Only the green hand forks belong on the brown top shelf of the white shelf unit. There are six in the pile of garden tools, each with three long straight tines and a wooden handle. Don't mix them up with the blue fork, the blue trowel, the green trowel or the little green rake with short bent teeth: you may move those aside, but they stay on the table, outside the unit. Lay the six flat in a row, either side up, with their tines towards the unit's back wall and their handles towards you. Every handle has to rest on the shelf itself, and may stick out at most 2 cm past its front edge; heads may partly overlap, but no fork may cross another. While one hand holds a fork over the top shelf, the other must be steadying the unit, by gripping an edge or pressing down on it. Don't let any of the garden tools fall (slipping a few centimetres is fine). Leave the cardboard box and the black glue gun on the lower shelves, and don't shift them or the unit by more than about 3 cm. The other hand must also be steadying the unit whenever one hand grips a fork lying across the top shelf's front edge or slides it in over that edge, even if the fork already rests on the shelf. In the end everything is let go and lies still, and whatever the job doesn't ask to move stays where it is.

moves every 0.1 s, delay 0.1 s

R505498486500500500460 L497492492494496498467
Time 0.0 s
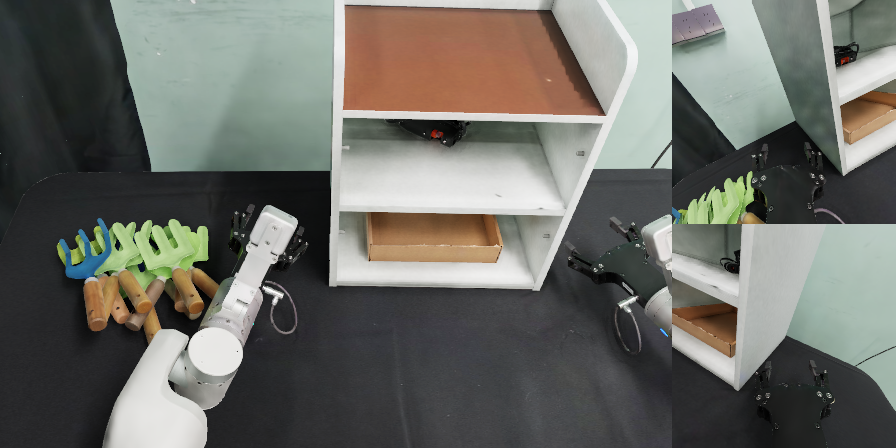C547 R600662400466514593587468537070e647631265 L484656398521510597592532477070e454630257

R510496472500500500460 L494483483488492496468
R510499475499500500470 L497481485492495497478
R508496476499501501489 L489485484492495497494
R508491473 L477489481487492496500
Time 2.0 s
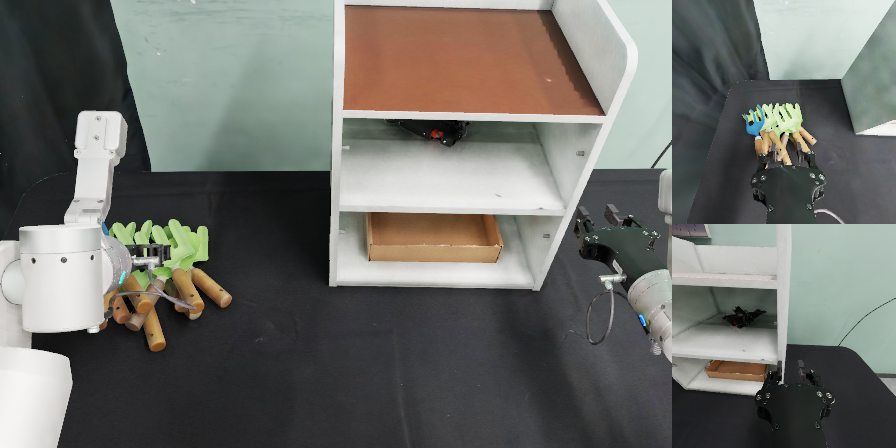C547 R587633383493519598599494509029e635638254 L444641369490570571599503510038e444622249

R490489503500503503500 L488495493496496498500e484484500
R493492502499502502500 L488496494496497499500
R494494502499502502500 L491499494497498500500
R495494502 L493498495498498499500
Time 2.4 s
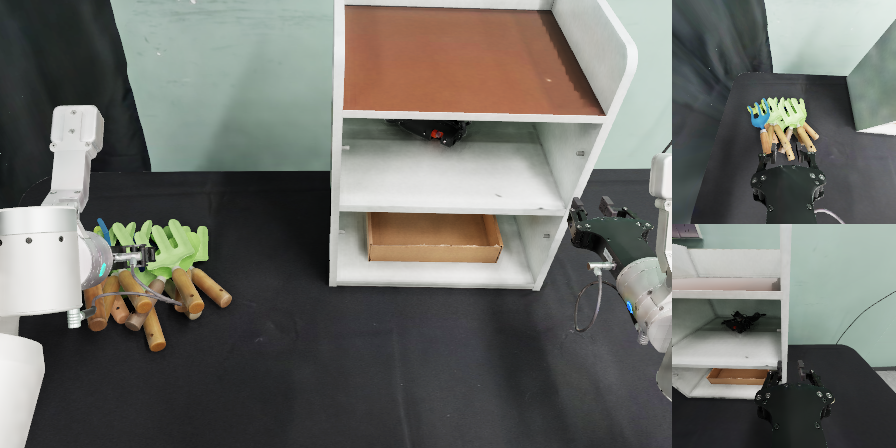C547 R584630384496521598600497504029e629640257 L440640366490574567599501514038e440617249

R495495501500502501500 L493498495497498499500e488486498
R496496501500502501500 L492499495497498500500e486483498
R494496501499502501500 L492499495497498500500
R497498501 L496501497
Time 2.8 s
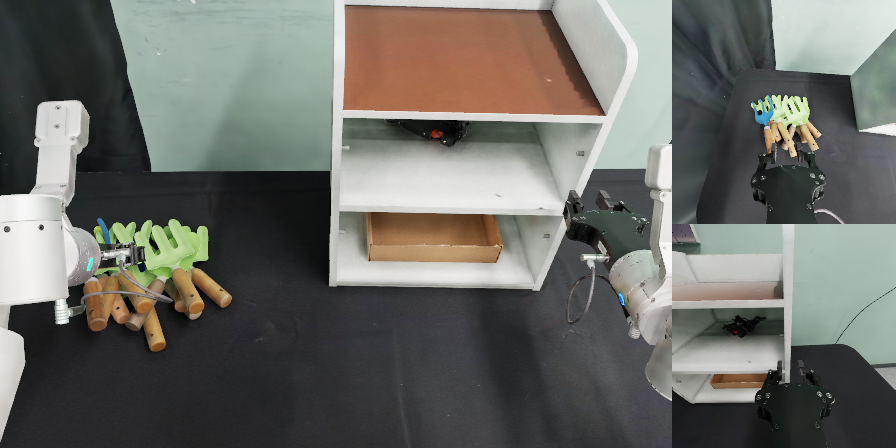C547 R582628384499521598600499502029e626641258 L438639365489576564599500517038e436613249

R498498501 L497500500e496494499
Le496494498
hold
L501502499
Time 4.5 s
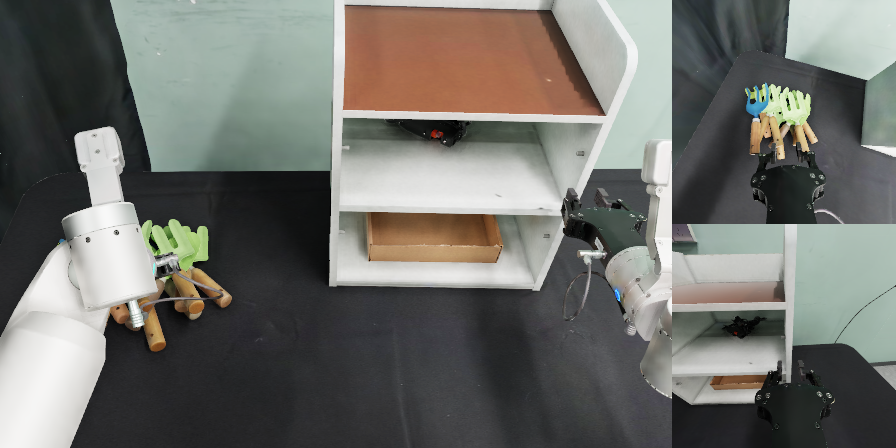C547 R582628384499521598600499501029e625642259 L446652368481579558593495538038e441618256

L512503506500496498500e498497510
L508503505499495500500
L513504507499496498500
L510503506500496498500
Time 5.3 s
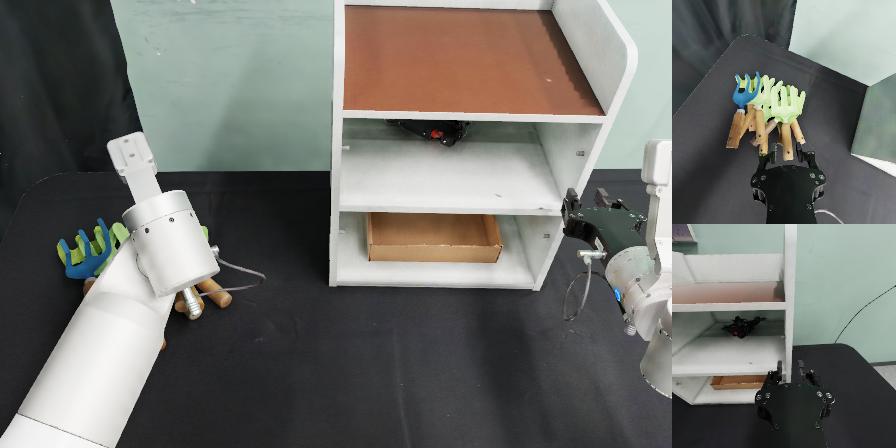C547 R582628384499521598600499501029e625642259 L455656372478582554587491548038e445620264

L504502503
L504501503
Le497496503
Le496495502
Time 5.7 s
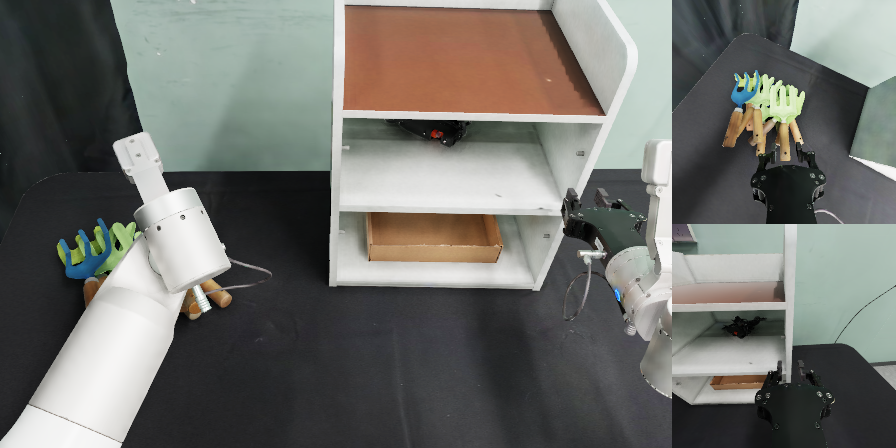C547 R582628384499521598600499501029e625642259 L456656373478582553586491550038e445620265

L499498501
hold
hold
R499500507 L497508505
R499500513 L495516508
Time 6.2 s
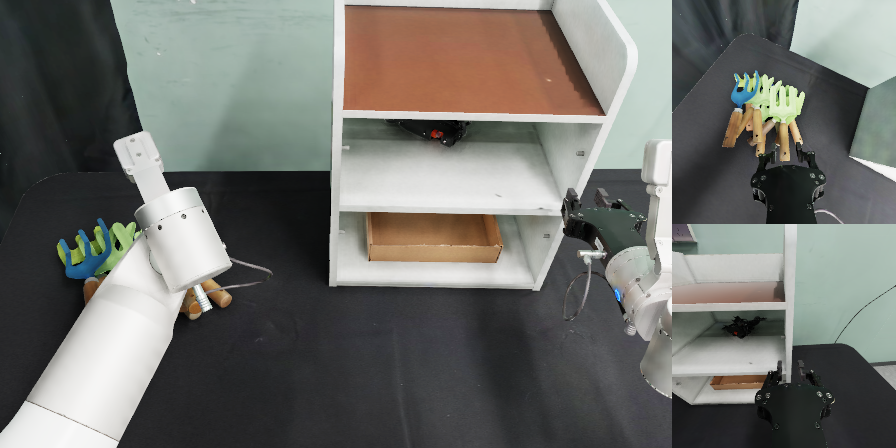C547 R582628385500522598600499501029e624642260 L456657373477582553586491550038e444619266

R499499514 L497519507
R500499509 L499511504
R500499507 L499509503e496494504
R500500507 L499509503e495494504
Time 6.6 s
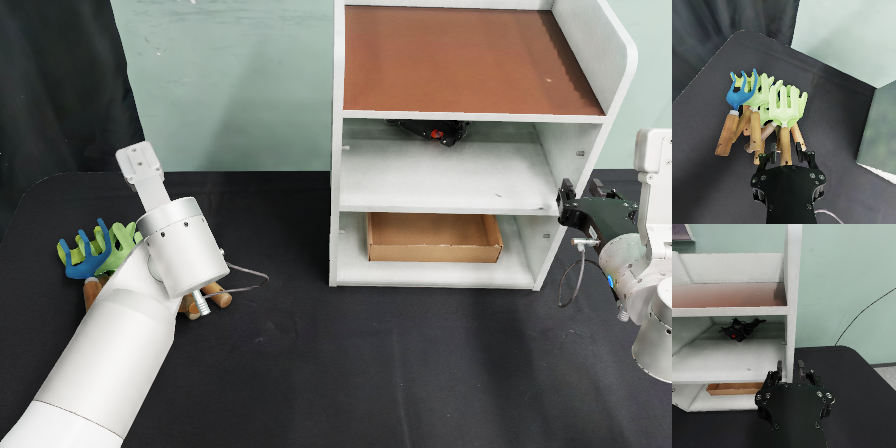C547 R581628389500521598600499501029e623641263 L455662376477582553586491550038e445620266

R500500507 L497509502
R500499506 L498508503
R500499506501500501500 L498507502
R500499506 L500507502
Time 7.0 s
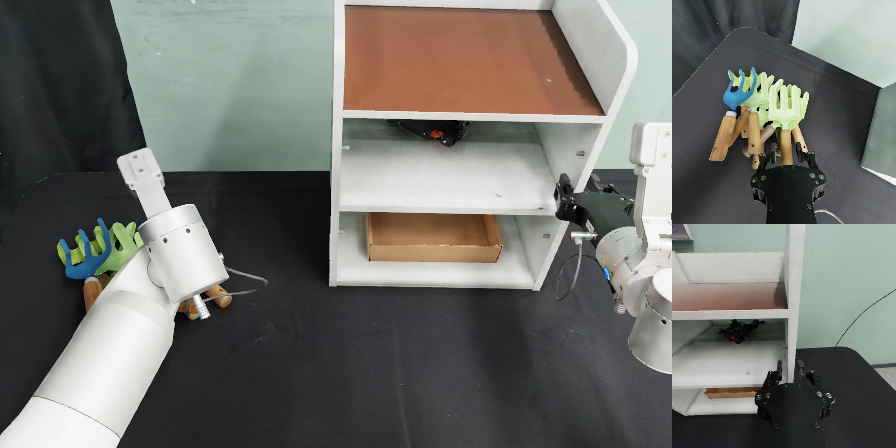C547 R581627391500521598600499501029e623641265 L454665377477582553586491550038e444619267

R501500506 L500508502499500500500
R501499505 L500507502
R500500502 L500503501e497496502
R500500501 Le496496501
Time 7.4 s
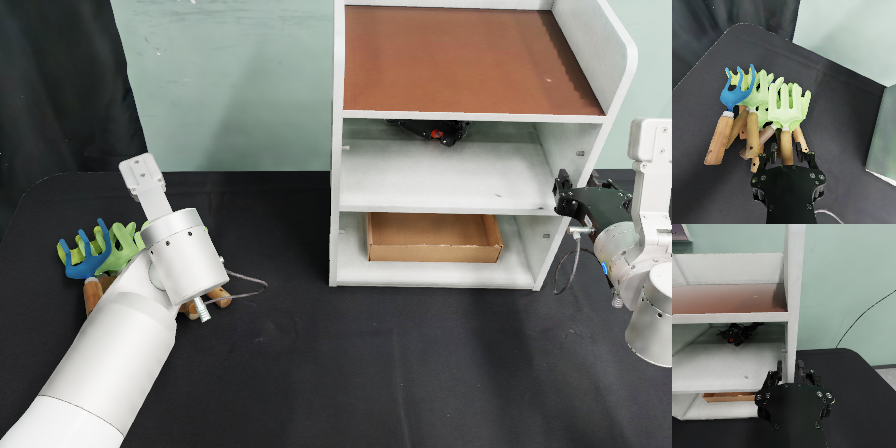C547 R582627393500521598600499500029e622641266 L454668377477582552586492550038e444619268

hold
hold
hold
R500499500500500501471 L500499500500500499462
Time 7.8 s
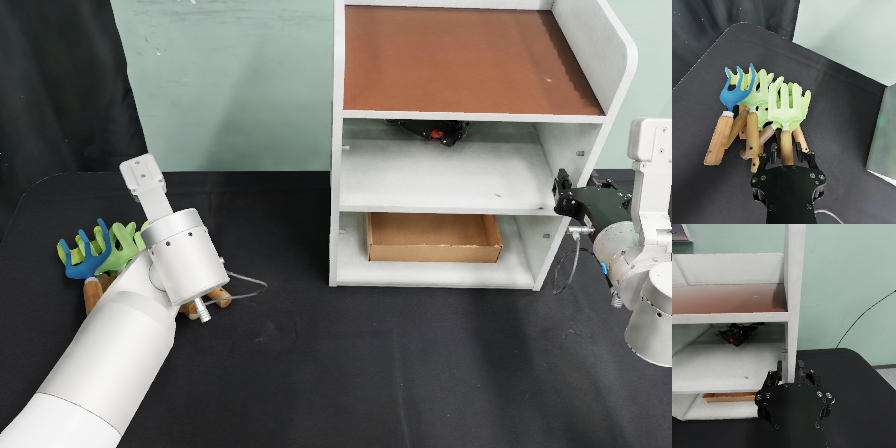C547 R581628393500521598600499501029e622641266 L454668377477582552586492550038e444618268

R500500500500500500471 L500499500500500499462
R500500500500500500483 L500499501500500500474
R500500500500500500490 L500499501500500500479
R500500500500500500490 L500500500500500500479
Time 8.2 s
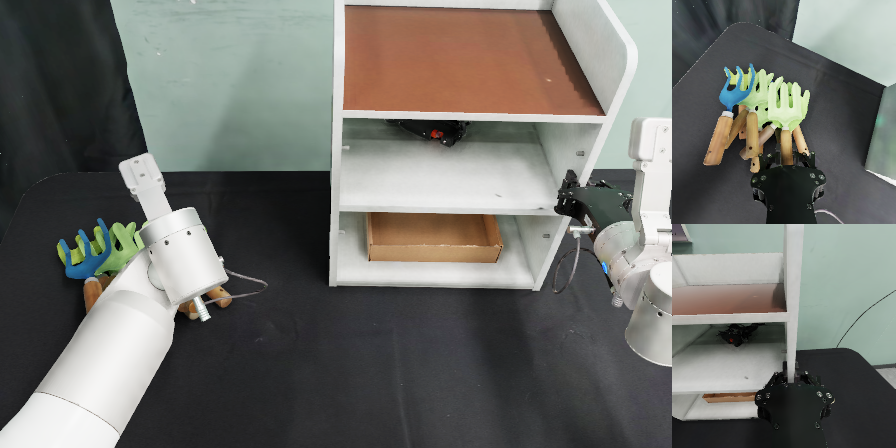C547 R582628393500521598600500500011e622641266 L454668378478582552586491550021e444618268

R500500500500500500490 L500501499500500500479
L500488499
L500477500
L499478503
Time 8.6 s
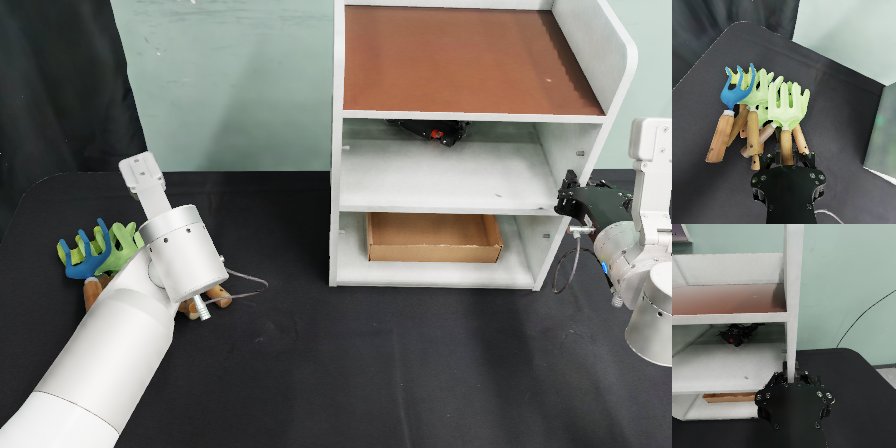C547 R582628393500521598600500500011e622641266 L454666377478583552586492550021e443618268

L499482502
L500483500
L499482502e492489504
L499486502e491488504
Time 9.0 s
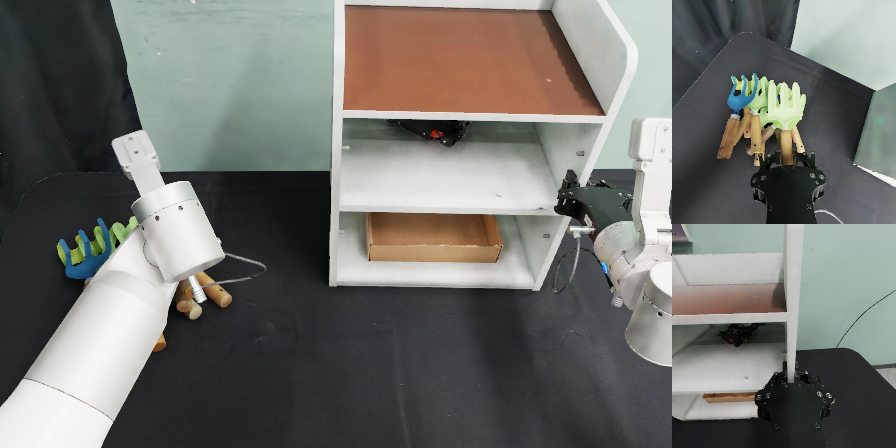C547 R582628393500521598600500500011e622641266 L454659377478583552586491550021e443616269

L498488501
L500491500
L500491500
L500491501e492489503
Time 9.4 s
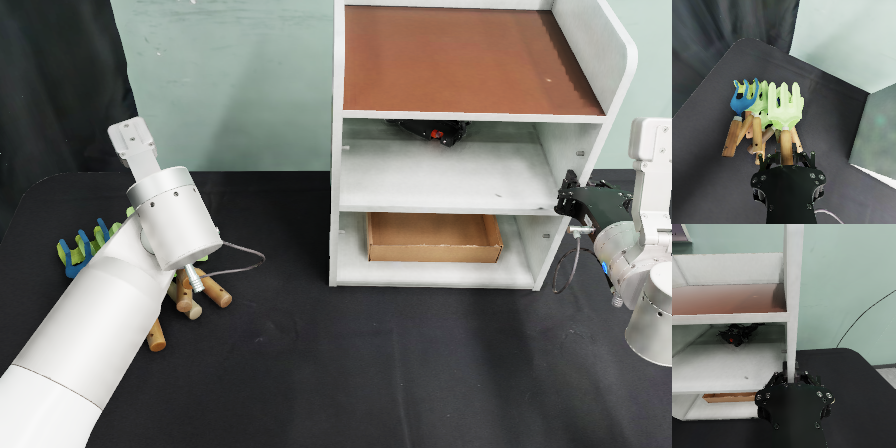C547 R582628393500521598600500500011e622641266 L454655377478582552586491550021e440613270

L499491501e491486503
L498493501
L500496501
hold
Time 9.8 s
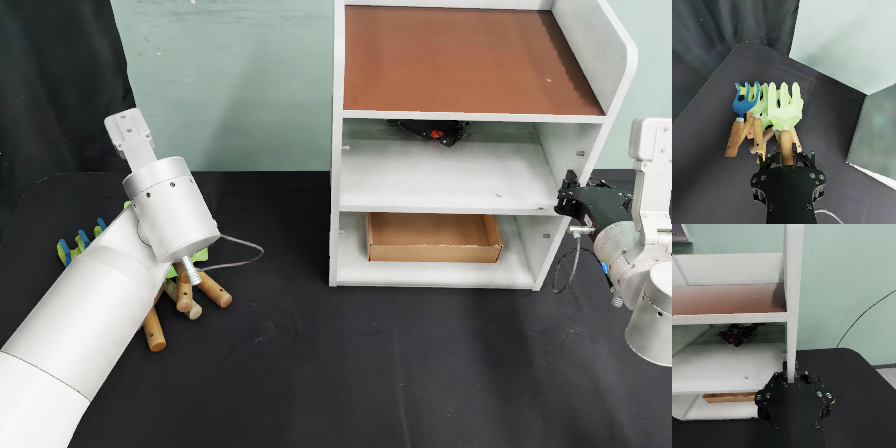C547 R582628393500521598600500500011e622641266 L454652378478582552586491550021e438610271

hold
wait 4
L503479508503503500490
L506457516507506501490
L507443521509507501490
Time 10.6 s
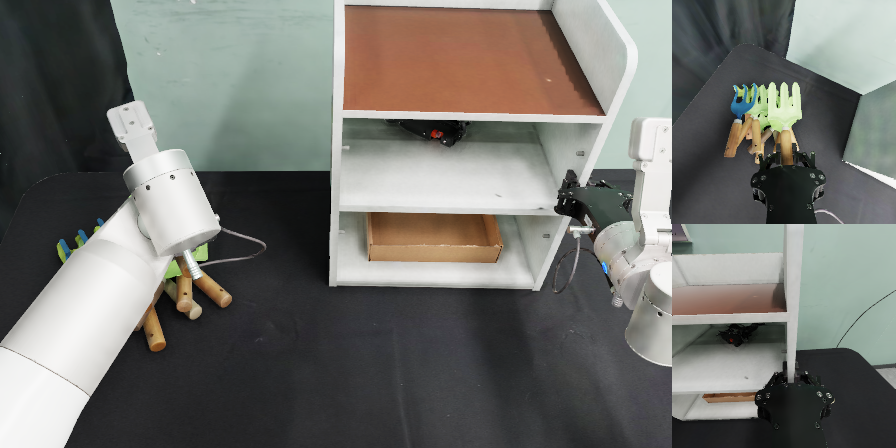C547 R582628393500521598600500500011e622641266 L455650378479582553587491549021e438609271

L509443519508507501490e492478512
L512443518508507501490e491476513
L512443516508507501490
L517445515508507501490
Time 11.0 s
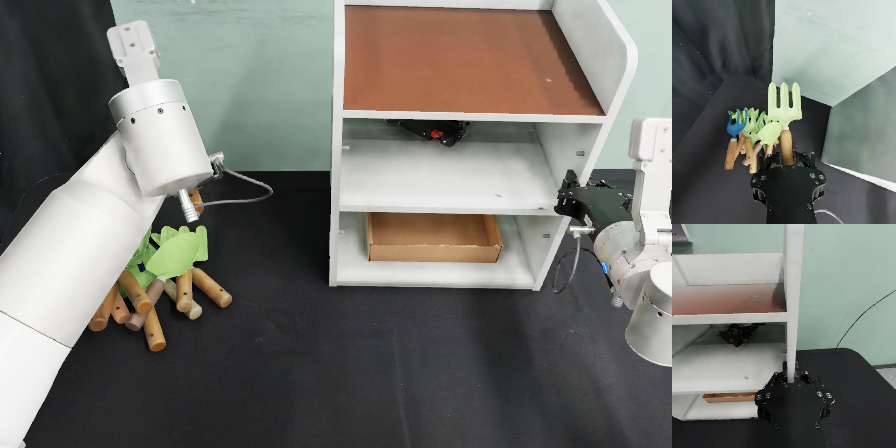C547 R582628393500521598600500500011e622641266 L460625386485575565592486537021e435601277

L519445514508507500490
L524446513507508500490e498476517
L525446512507507500490e498472518
L526447511507506501490
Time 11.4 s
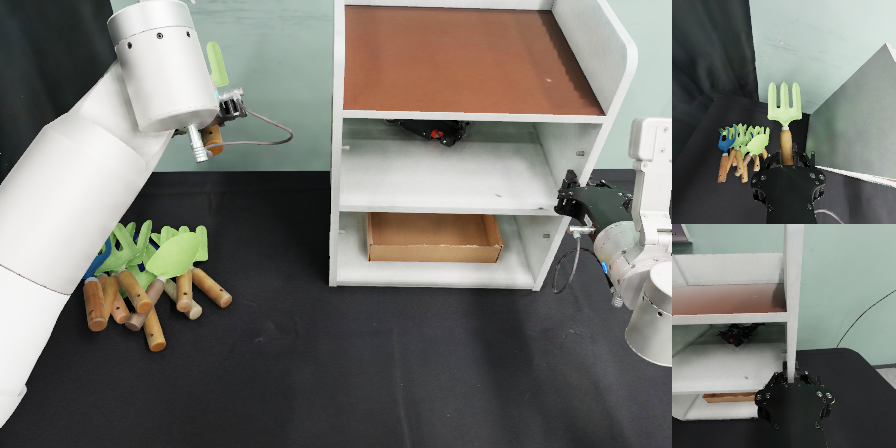C547 R582628393500521598600500500011e622641266 L469605391493568573595483525021e436595284

L530449511506506500490
L536454510505507500490
L538456510506507500490e508472521
L541459509505506500490e508469520
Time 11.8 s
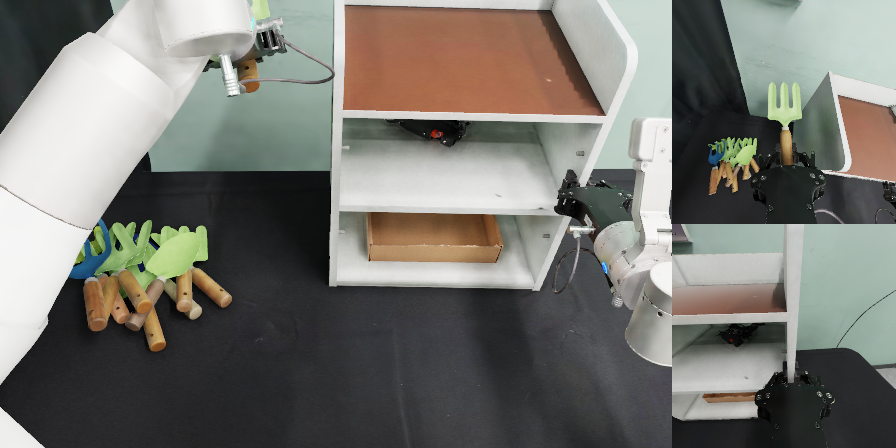C547 R582628393500521598600500500011e622641266 L482586395499562578597482515021e439587293

L543461508505506500490
L540470507504505501490
L536480505503504501490e512478515
L534485504502504501490
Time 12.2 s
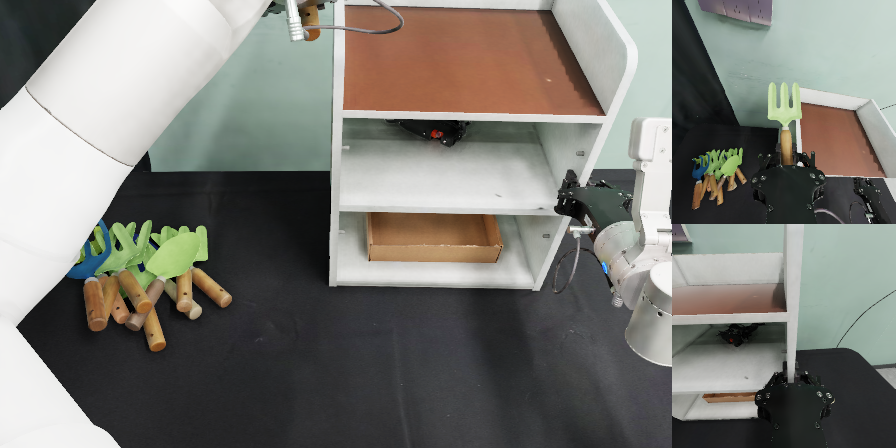C547 R582628393500521598600500500011e622641266 L498573398506558581598481507021e444578301

L520490503501503501490
L522497503500502501490
L529501504500502502490e509481509
L539501503501504502490e513478510
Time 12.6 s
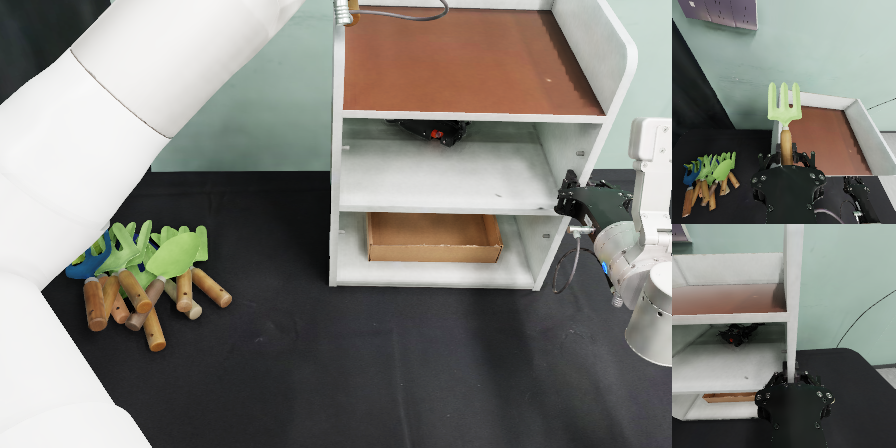C547 R582628393500521598600500500011e622641266 L507570399507557582598482504021e448574304

L521498502501502502490
L516511502499501503490
L517524503498500504490
L522531502497501504490e510494507
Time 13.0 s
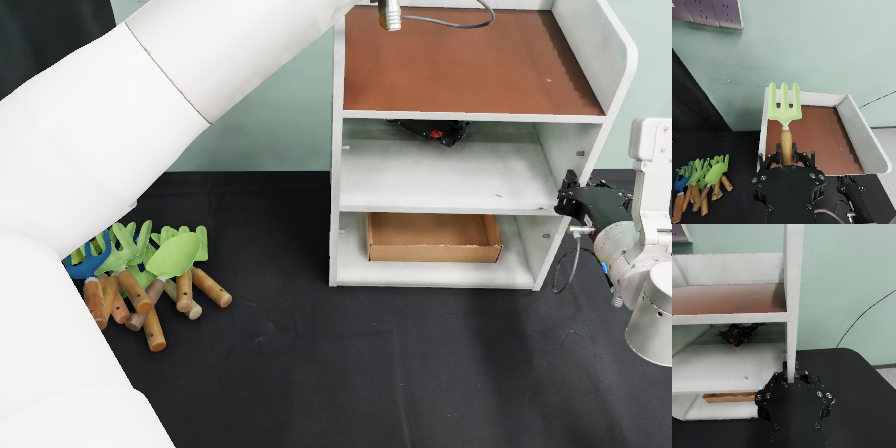C547 R582628393500521598600500500011e622641266 L519573400508557582599486500021e452568308

L511534501496500504490e503493502
L498531502497498505490
L494529502497498504490
L496525500497499503490
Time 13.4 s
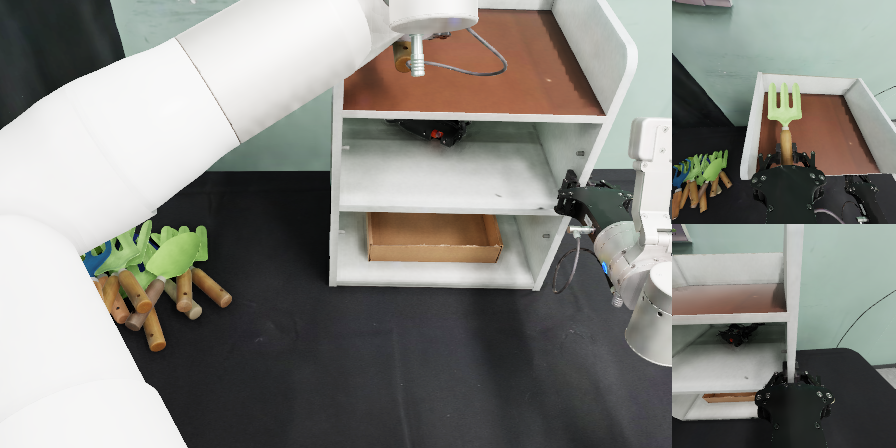C547 R582628393500521598600500500011e622641266 L522585400504561579600492501021e454567309

L498514500e498493498
L498511503497498500490e500488500
L495508505497497501490
L495509506496497501490
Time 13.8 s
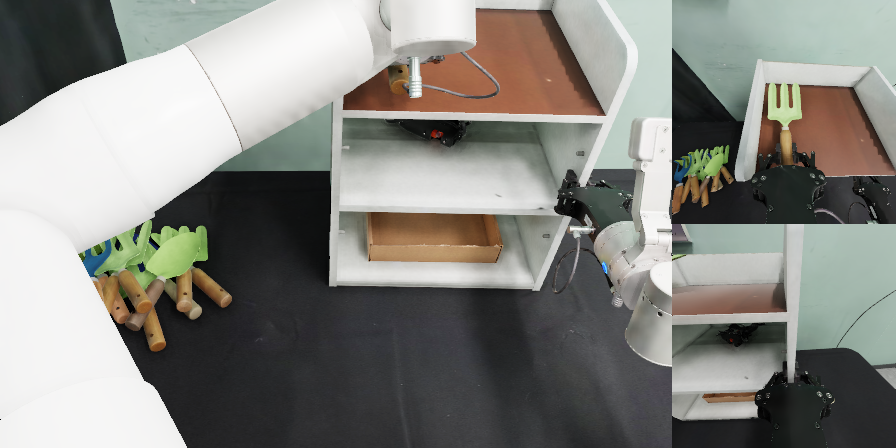C547 R582628393500521598600500500011e622641266 L521592401502564577600494503021e455566309

L497509504496498500490
L497507504497498500490
L498507503498498500490e503492501
L498508503497498500490e503490501
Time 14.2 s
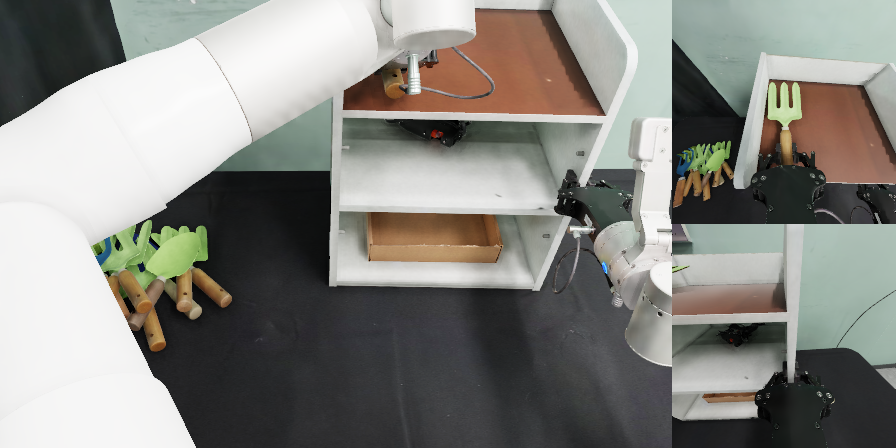C547 R582628393500521598600500500011e622641266 L520594402499568574600494507021e456566310

L497506504497498501490
L498503503
L499502501
hold
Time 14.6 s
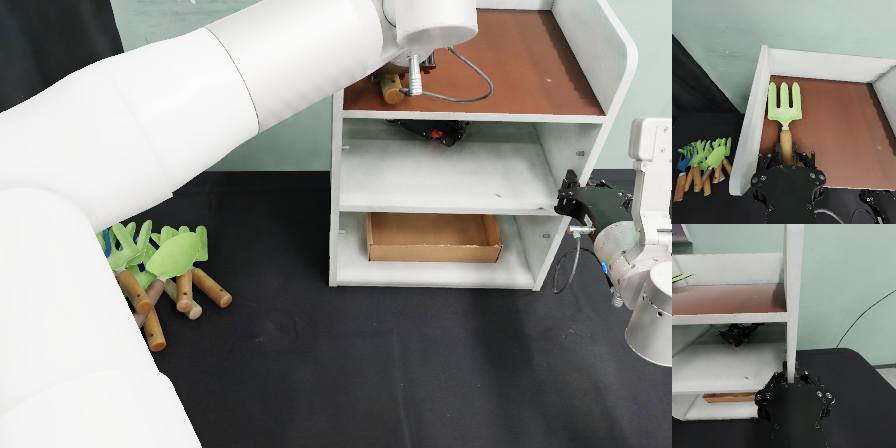C547 R582628393500521598600500500011e622641266 L520597403497570571599494509021e458563311

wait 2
L499500500500500500514
L500499500500500500508
L500499500500500500506
hold
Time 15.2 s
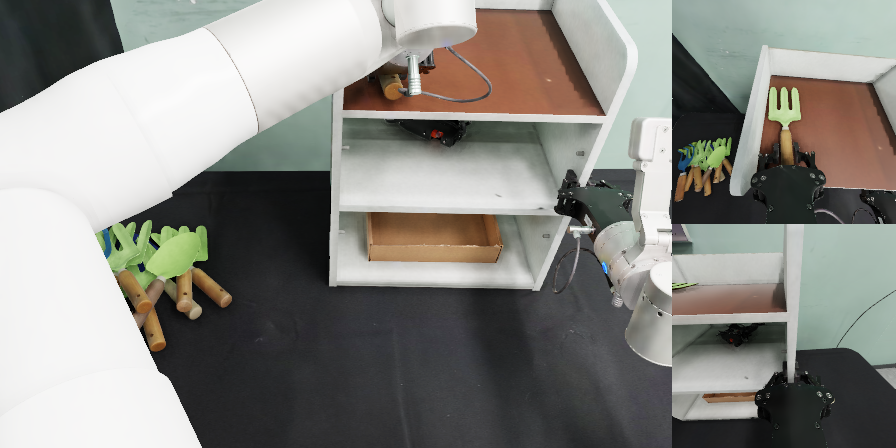C547 R582628393500521598600500500011e622641266 L520597403497570571599495509029e457563311

L503482487505502499500
L506466473509504498500
L505474466508507497500e474490480
L502493464504508497500e471495477
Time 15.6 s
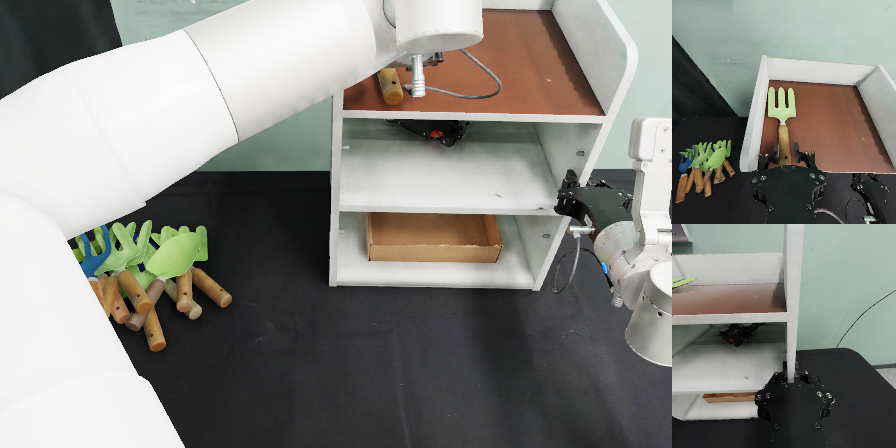C547 R582628393500521598600500500011e622641266 L521590396502565576600492504029e452562307

L497503464502508498500
L489511471500505499500
L479518477497501500500
L476522480496500500500
